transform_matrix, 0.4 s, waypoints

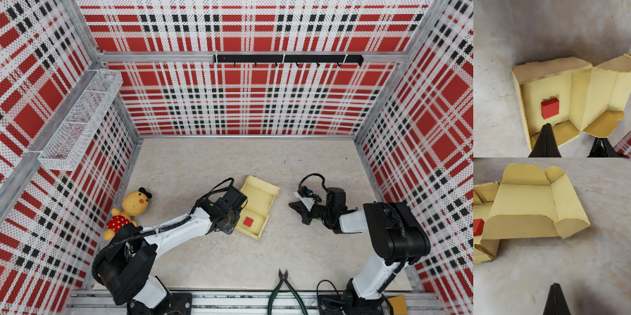R 346 -164 40, 46 75 -47, 83 -55 -7, 0. L 273 73 87, 40 -22 -89, 77 -44 45, 0. Camera -96 57 911, 62 1 -78, 1 -100 0
right matrix: 0.312 0.830 0.463 0.346 0.356 -0.554 0.753 -0.164 0.881 -0.070 -0.468 0.040; gripper: 0.000
left matrix: 0.493 0.774 0.397 0.273 0.870 -0.442 -0.219 0.073 0.006 0.453 -0.891 0.087; gripper: 0.000

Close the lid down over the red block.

right matrix: 0.202 0.886 0.418 0.339 0.361 -0.464 0.809 -0.158 0.910 -0.013 -0.413 0.042
